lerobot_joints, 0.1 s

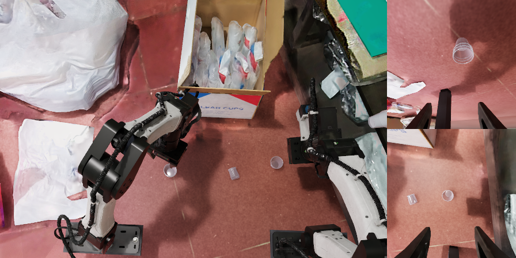R joints 7 74 45 -45 -1 -1, 255 -248 232, 27 5 -96, 13 -99 -2, 55. L joints -32 118 72 -65 2 -7, 227 131 151, -31 16 -94, -42 -91 -2, 56. Camera -2 34 1211, 29 1 -96, 4 -100 0
{"right_j1.pos": 6.7, "right_j2.pos": 73.7, "right_j3.pos": 44.9, "right_j4.pos": -45.0, "right_j5.pos": -1.2, "right_j6.pos": -0.8, "right_grip.pos": 58, "left_j1.pos": -32.2, "left_j2.pos": 117.6, "left_j3.pos": 71.9, "left_j4.pos": -64.7, "left_j5.pos": 1.6, "left_j6.pos": -7.3, "left_grip.pos": 59}

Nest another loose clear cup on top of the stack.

{"right_j1.pos": 10.2, "right_j2.pos": 89.6, "right_j3.pos": 39.1, "right_j4.pos": -22.4, "right_j5.pos": 0.2, "right_j6.pos": 1.5, "right_grip.pos": 57, "left_j1.pos": -18.3, "left_j2.pos": 97.6, "left_j3.pos": 60.9, "left_j4.pos": -69.8, "left_j5.pos": 3.4, "left_j6.pos": -11.7, "left_grip.pos": 58}
